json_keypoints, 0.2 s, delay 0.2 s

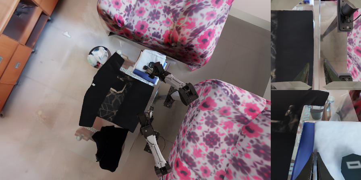R 314 -348 65, 67 3 -75, 2 -100 -2, 9. L 166 0 150, -1 -41 -91, -100 0 1, 39. Camera 307 -74 1174, 3 -7 -100, -91 -41 0
{"right": {"points": [233.8, -351.1, 154.7, 313.4, -333.4, 65.4, 314.0, -362.7, 64.9]}, "left": {"points": [166.6, 49.0, 259.6, 136.0, 0.0, 150.3, 195.3, 0.3, 149.7]}}

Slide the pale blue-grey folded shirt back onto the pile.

{"right": {"points": [233.5, -325.7, 176.6, 313.1, -318.4, 86.6, 312.5, -338.4, 86.6]}, "left": {"points": [166.6, 49.0, 259.5, 135.5, 0.0, 150.2, 195.7, 0.3, 149.5]}}
